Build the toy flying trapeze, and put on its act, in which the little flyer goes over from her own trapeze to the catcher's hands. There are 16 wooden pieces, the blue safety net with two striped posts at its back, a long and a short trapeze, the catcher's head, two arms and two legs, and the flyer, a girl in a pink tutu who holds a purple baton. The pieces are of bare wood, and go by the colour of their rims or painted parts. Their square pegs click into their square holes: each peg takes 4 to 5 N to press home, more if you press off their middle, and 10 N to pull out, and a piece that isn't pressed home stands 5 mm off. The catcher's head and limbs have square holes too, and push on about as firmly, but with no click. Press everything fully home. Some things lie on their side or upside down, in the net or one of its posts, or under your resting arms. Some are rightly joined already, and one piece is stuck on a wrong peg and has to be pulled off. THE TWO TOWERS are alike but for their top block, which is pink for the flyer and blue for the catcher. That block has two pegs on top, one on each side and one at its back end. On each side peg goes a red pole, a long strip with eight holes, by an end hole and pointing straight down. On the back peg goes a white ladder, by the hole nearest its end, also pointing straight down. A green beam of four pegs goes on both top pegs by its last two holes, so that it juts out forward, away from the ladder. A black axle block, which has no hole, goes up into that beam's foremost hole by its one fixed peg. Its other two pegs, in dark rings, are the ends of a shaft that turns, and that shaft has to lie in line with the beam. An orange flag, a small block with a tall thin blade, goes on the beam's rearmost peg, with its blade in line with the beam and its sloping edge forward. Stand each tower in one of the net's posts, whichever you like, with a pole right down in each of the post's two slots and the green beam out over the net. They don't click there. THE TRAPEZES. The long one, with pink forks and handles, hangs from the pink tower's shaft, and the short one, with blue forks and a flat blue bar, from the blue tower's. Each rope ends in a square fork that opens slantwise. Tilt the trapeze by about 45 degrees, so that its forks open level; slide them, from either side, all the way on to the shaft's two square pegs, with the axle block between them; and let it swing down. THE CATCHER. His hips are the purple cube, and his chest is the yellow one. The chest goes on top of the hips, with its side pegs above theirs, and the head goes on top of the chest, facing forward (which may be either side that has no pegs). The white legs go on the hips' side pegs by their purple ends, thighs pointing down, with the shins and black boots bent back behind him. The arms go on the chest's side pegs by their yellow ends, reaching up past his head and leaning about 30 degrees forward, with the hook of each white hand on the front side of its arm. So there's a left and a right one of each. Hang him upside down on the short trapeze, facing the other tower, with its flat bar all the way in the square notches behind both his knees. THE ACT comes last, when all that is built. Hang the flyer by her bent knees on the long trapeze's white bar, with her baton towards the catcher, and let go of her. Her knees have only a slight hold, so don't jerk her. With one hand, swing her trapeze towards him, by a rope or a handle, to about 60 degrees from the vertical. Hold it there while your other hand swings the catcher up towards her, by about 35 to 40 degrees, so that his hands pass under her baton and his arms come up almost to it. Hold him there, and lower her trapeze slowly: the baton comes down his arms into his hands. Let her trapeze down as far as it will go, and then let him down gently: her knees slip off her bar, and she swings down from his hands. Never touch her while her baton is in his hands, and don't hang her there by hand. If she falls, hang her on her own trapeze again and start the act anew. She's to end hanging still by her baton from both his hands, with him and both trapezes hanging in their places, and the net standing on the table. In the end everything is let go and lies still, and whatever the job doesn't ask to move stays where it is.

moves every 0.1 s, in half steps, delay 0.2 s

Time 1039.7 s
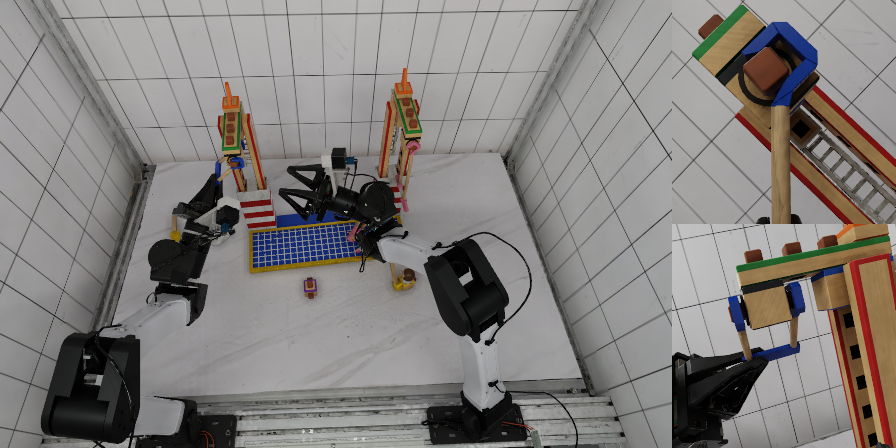C557 R474657377407471521514523596075 L441653376525464590570571509006

L497498499
L497496499
L497496499
hold
hold
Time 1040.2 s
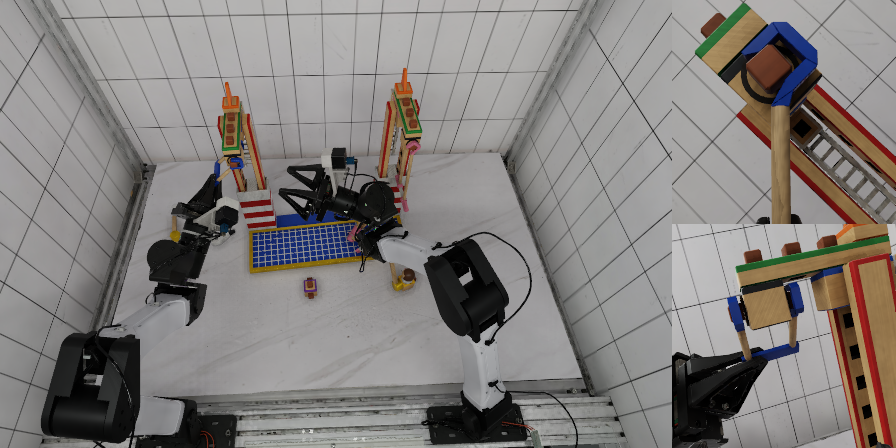C557 R474657377407471521514523596075 L440653376525464590570571509006

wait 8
L494498501
L487498501501498497494
L484498500
L482498502501496497494
L485498502
L487498501
L493498500
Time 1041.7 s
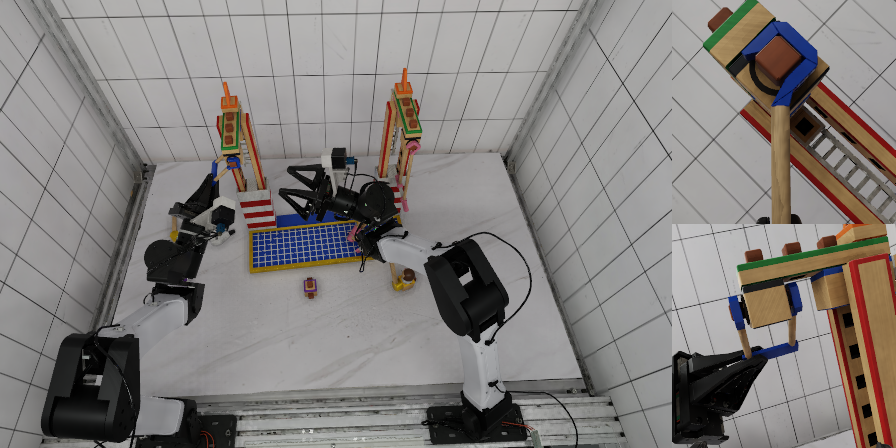C557 R474657377407471521514523596075 L439653376525464590570571509006

L496498500500498500494
L497498499
L500500500500500500494
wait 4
L500500500500500500523
L500500500500500500523
L500502500498500501517
L502510503
L503512505494500501500
L503512505494500501500
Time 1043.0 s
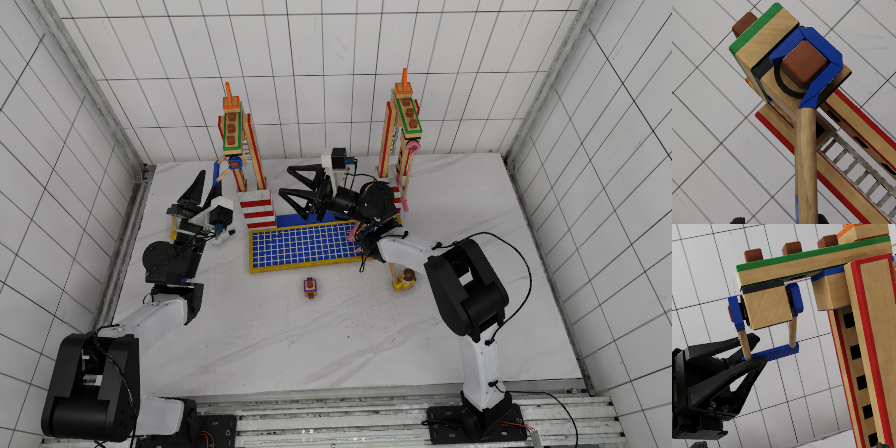C557 R474657377407471521514523596075 L438651376525461589571570511027

L499518491494500501500
L495524477494500501500
L488534453494500501500
L485538437495502503500
L489534443495502503500
L496526458495504503500
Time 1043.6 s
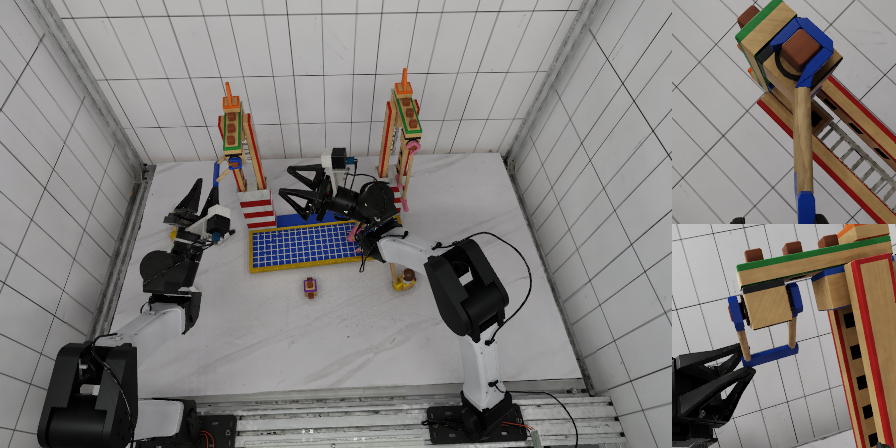C557 R474657377407471521514523596075 L435655368522462590571570512027

R504486502501500497500 L506520482495506503500
R508472505502502496500 L507520496493506504500
R516448507509510488500 L509522504492506502500
R525422503518518480500 L509522504492504502500
R536410494526524473500 L509524504492504502500
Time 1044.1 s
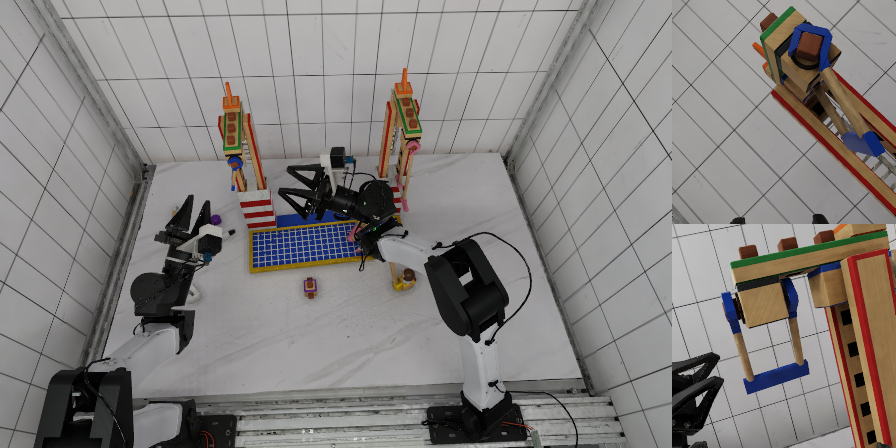C557 R473658379406475522516524596075 L434654363523460589570570513027

R546404491531526467500 L510526505490504504500
R550432490530526461500 L509526506489504502500
R550466493527526456500 L510526508489504502500
R551498492522524451495 L510526508489504502500
R555510490520524448495 L510526508489504502500
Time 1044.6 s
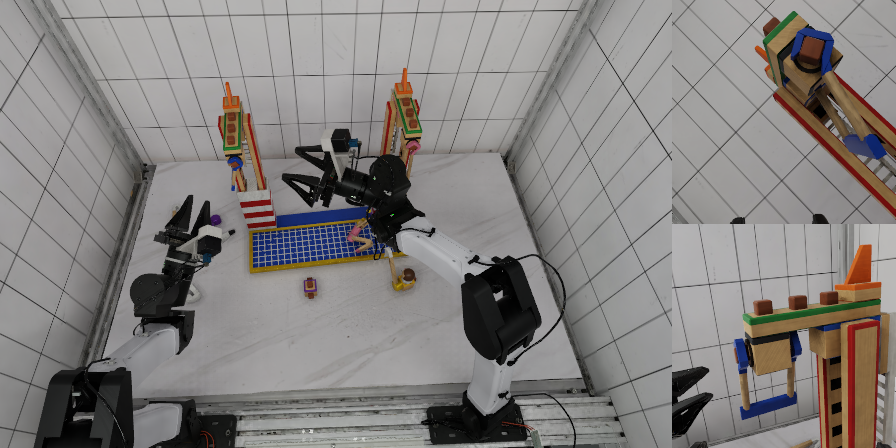C557 R480643376406489532532501595075 L434654363523459588571570513027

R561512484520520448495 L510526508489504502500
R565506476522516447500 L510526508490504504500
R571508471522512447500 L510526508490504504500
R573514467520510445500 L510526508490504504500
R577526465518506445500 L510528508488504503500
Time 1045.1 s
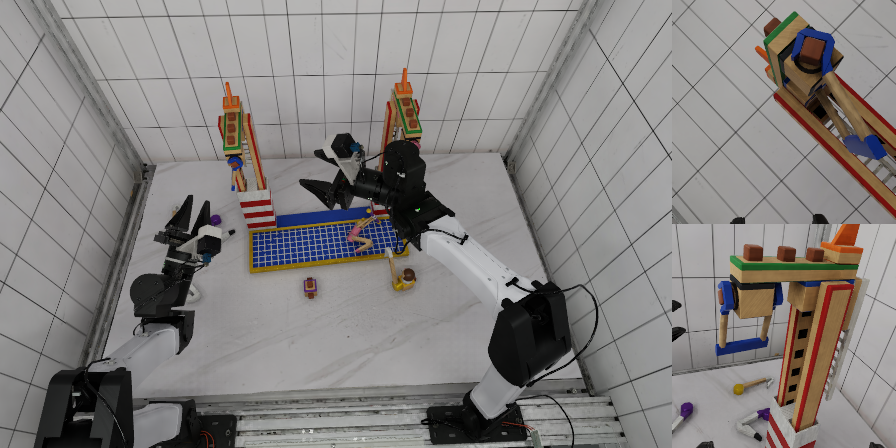C557 R489646374410512541539482590070 L434654363523459588571569513027

R579532461517504443500 L510528508488504503500
R582536457514500442495 L510528508488504503500
R582538454512496443495 L510528508488504503500
R585538451511492444500 L510528508488504503500
R586542450508490444500 L510528508488504503500
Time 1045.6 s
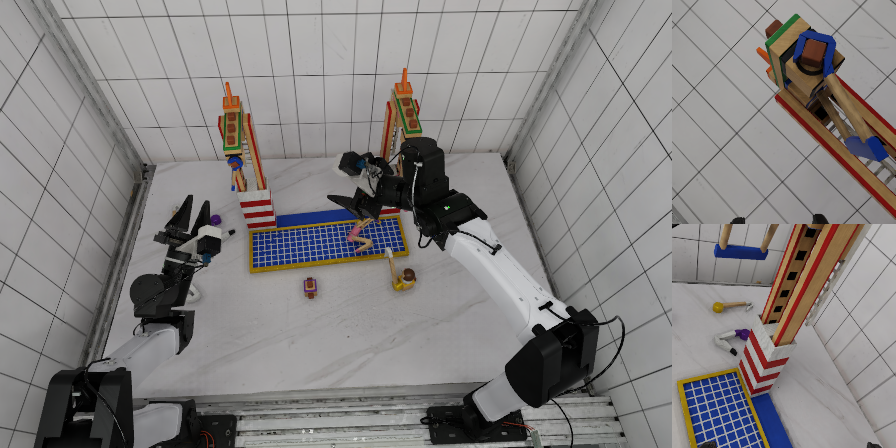C557 R503653370420538546532461587065 L434654363524459588571569513027

R563528457506492459500 L510526508490502504500
R563528457502490461500 L506522506492502502500
R566532455501488460500 L505514504
R559520462502490468500 L505510504
R564524459499486468495 L505510504
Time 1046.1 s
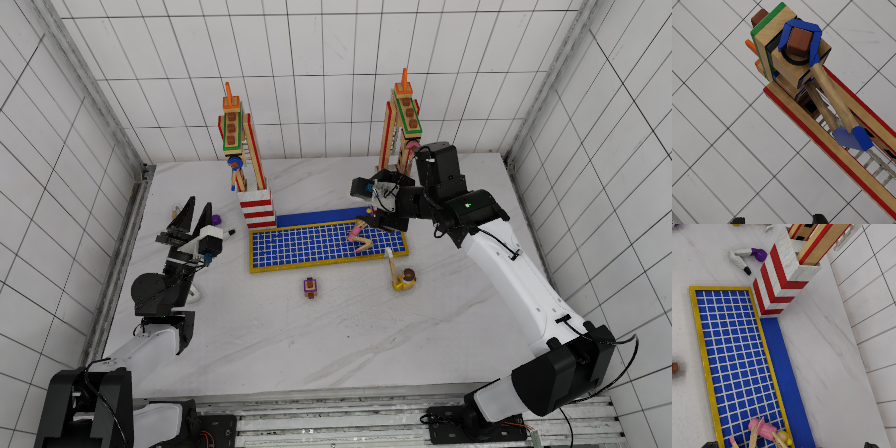C557 R516663364434561543514453587065 L434656364524462589571570510027

R566528455497484464495 L505508504
R558522460498486471500 L504508502
R560530461493484469500 L505508504
R562540460489482467500 L504508502
R556534466489484471500 L504508502
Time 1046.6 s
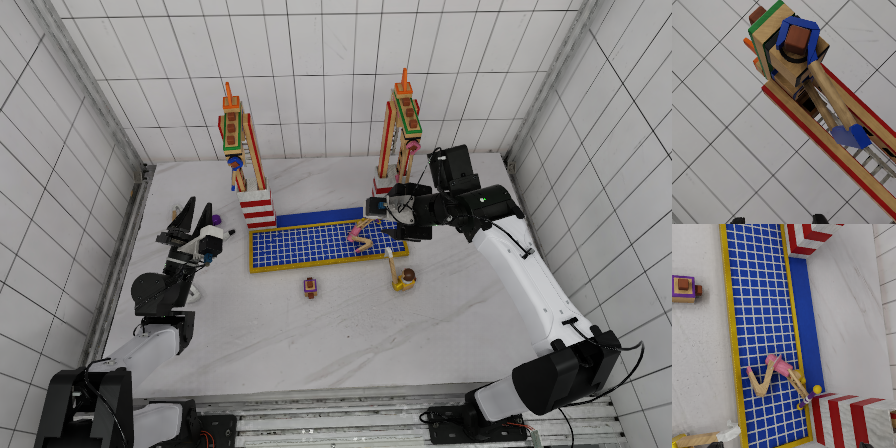C557 R528669360445575537498454589061 L434656364524463589571570510027

R556548468484482470500 L504508502
R558562472480480468500 L504508502
R554556477481482472500 L504508502
R554562477477482474500 L504508502
R553564479476482477500 L504506502
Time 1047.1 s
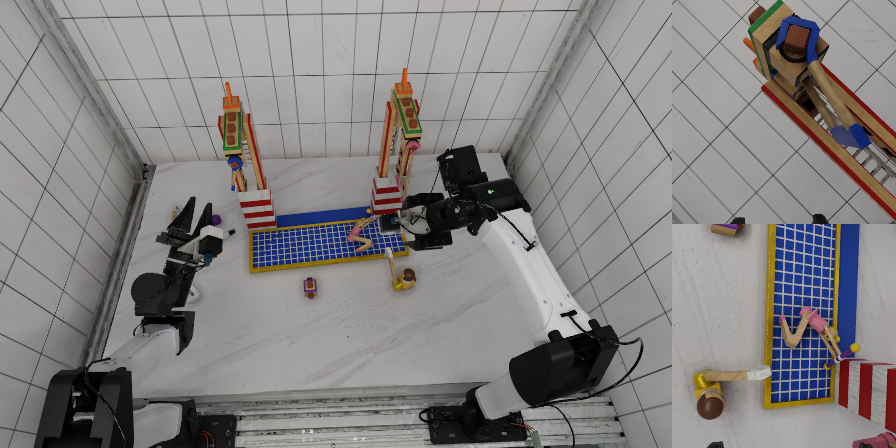C557 R538678357458587526481463591061 L434657364524463590571570510027

R550564481476482477500 L502504503
R544574485476482480500 L499504503
R538578486475484482500
R538586486472484484500
R528568481477488489500
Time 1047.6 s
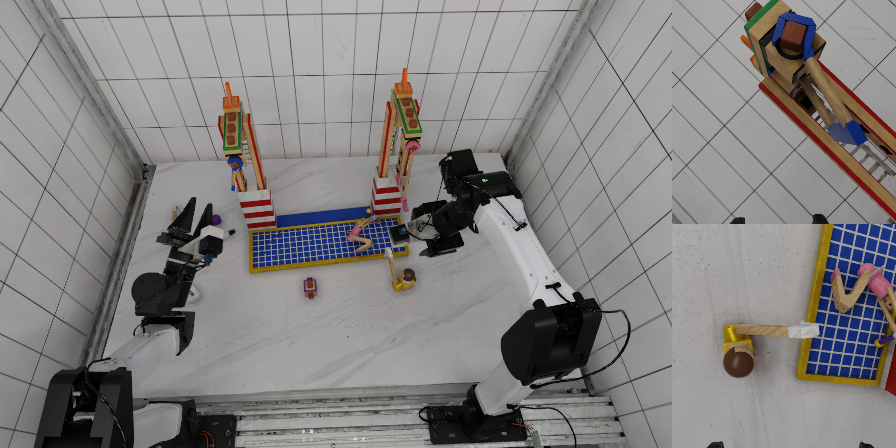C557 R547691359469594513468477592061 L434657364524463590571570509027

R520574479476490491500
R513574476477492493500
R510580482477494493500
R509572485478494495500
R504558484482496497500
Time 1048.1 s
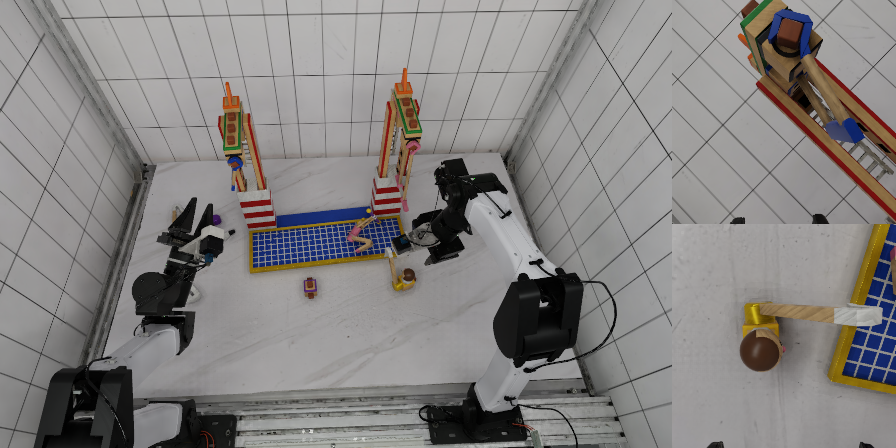C557 R550705359475597501462490592061 L435657364525464590570571509027

R500546481486498499500
R497542476486498499500
R497540476486500499500
R498536478487500501500
R495532477487500501500
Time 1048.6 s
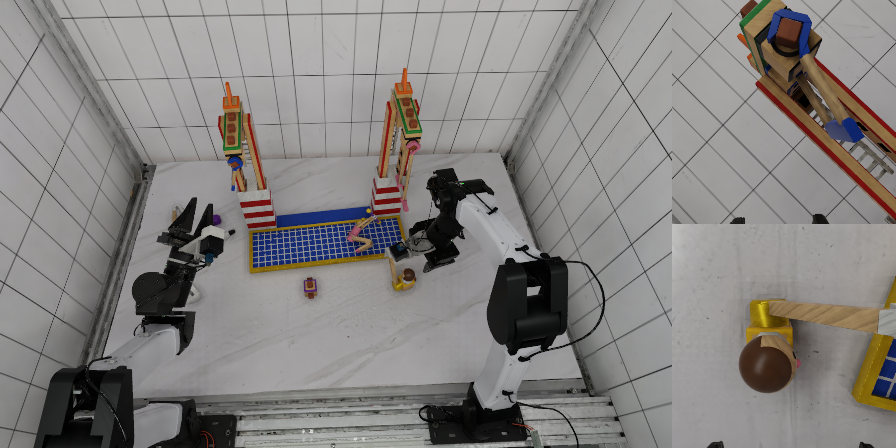C557 R550712359477597497461494592061 L435658364525464590570571509027

R494528475487500501500
R493528474487500501500
R491528470487500501500
R492524472487500501500
R495518473487500501500
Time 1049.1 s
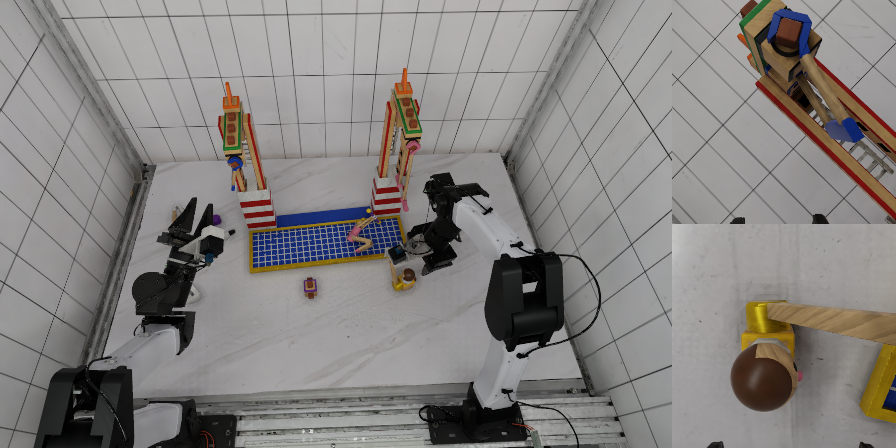C557 R550717359478597496460495592061 L435658364525464590570571509028

R496514474487500501500
R498512473487502501500
R498512473487502501500
R498510473488502500500
R498510473488502500500
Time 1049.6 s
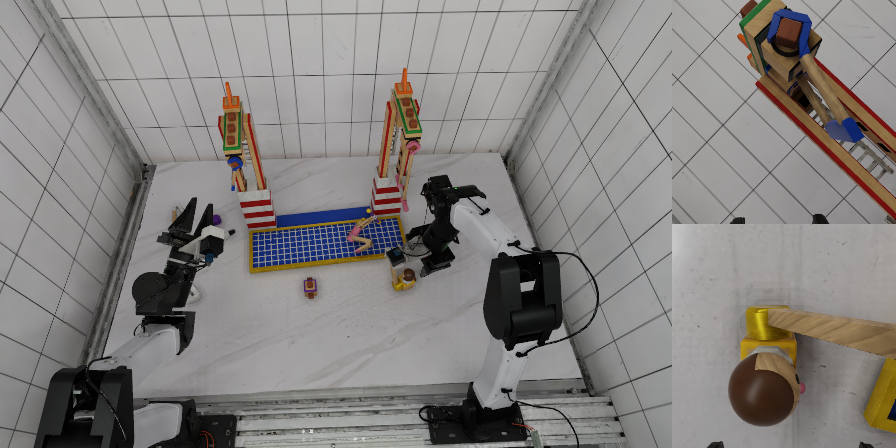C557 R550717359478597495460495592061 L435658364525464590570571509028

R498510473487502501500
R497510472487502501500
R497510472487502501500
R497510472487502501500
R497510472487502501500
R497510472487502501500
R498508473488500503500
R498506478489500502500
R498502485492500502500
R497500488495500503500
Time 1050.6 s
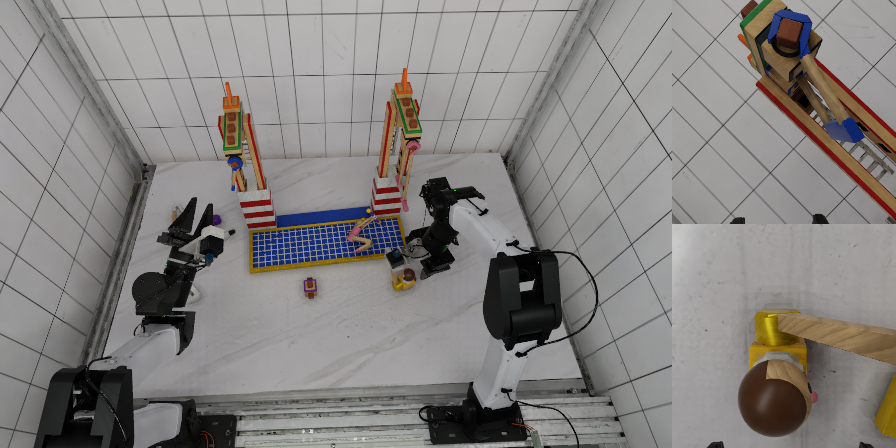C557 R550719357479597492460498592061 L435657364525464590570571509028

R495500489
R496500490
R496498490
R496498490
R496498490
R498498492
R498498492
R496498493
R496498493
R498498492
R498498492
R493508493
R489520490
R485534491499502505500
R484540496501502506500
R485534502504502507500
R485526509506502506500
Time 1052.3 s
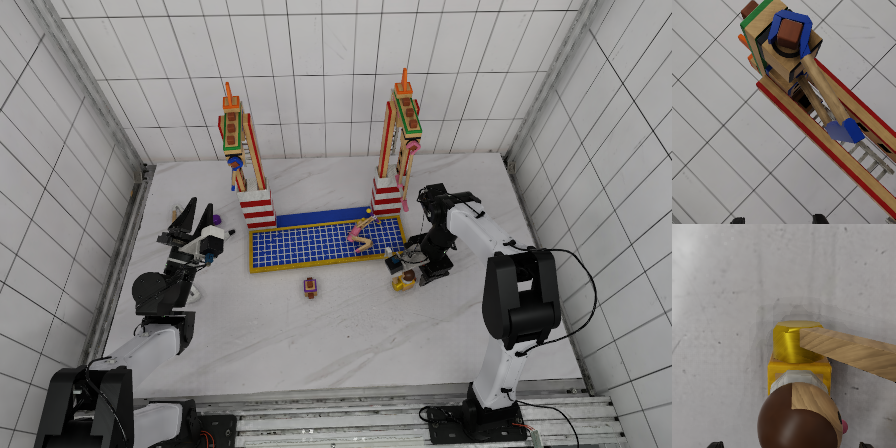C557 R549724354479597489461502592061 L435657364525464590570571509028

R485520509506502506500
R486514508504500507500
R487514506503500505500
R489514505
R488516503
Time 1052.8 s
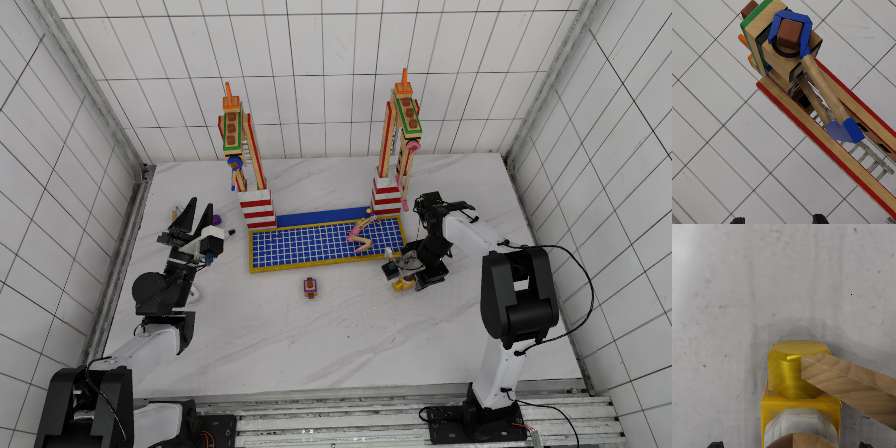C557 R548728355478597491461500592061 L435657364525464590570571509028

R489518502
R489518502
R490512504
R492506502
R493500504
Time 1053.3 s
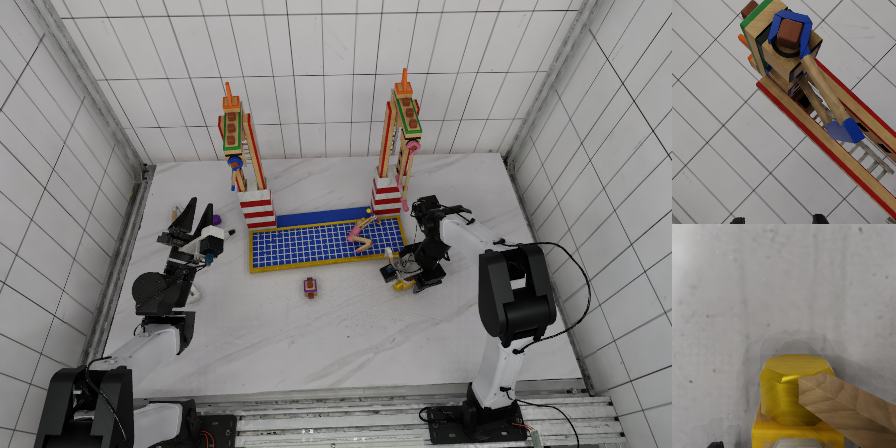C557 R547731354478597491461500592061 L435657364525464590570571509028

R494500501
R494498501
R493498500
R493498500
R493498500
R494498501
R494498501
R496500500
R496500500
R496500500
R496498500
R496498500
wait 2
